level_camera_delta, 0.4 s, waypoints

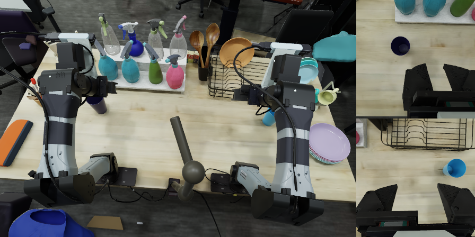R 276 588 422, 4 82 57, 100 0 -6, 92. L -260 590 456, 4 82 57, 100 -1 -6, 39. Camera 849, 1 87 49, 100 -1 0

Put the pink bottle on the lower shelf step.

done
